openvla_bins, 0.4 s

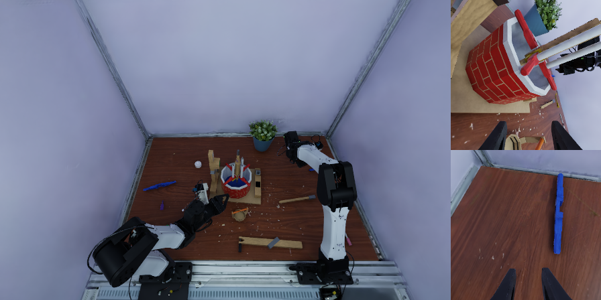R 418 45 999, 63 17 76, 32 83 -45, 30. L -8 211 841, 64 -39 66, 52 -41 -75, 50. Camera 895, -3 -64 -77

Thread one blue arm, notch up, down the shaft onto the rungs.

136 130 135 127 134 134 86 128 128 128 128 128 128 137
